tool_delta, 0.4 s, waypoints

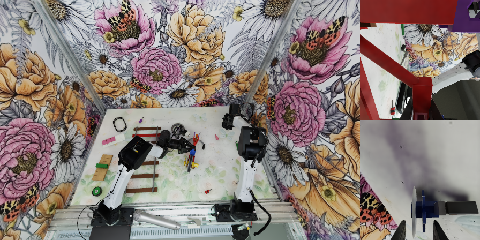R 326 841 668, -1 82 57, -27 55 -79, 32. L 79 783 424, 97 0 -24, 0 -100 0, 16. Camera 885, 0 77 63, 100 0 0

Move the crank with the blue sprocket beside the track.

R500498501501498499492 L500497500501501497484
